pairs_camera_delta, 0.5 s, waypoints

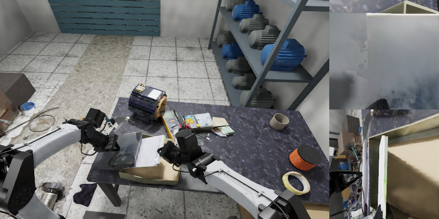R -19 177 731, -66 4 75, 61 61 50, 4. L -216 181 796, 46 48 74, 88 -20 -42, 0. Camera 801, 2 -67 -74

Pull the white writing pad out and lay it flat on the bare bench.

R: position x=+28 y=-2 z=-9 rotation rx=-0.8 ry=+0.2 rz=-0.1 grip=-4 | L: position x=-7 y=+14 z=-1 rotation rx=-3.0 ry=-1.4 rz=+1.1
